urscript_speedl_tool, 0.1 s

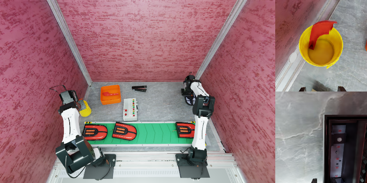R 466 848 656, 14 96 24, 99 -13 -4, 14. L -415 688 425, -31 79 53, 86 0 50, 35. Camera 892, 1 77 64, 100 -1 0

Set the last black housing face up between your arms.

speedl(in_tool([0.004, 0.000, -0.007, 0.00, 0.04, -0.01]), a=5) # right
rq_move(221) # right
speedl(in_tool([0.000, 0.000, 0.000, 0.00, 0.00, 0.00]), a=5) # left
rq_move(161) # left
